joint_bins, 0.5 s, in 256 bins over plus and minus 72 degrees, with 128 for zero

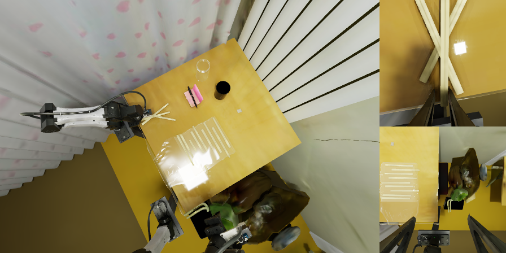R joints -13 77 99 -84 -6 -12, 278 -357 306, 48 0 -88, 1 -100 1, 92. L joints -18 45 19 -51 -1 -4, 132 272 16, 23 -5 -97, -23 -97 0, 22. Camera 295 -54 1004, 8 14 -99, 87 -49 0

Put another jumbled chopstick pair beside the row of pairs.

128 128 128 128 128 128 255 127 128 128 128 127 127 17
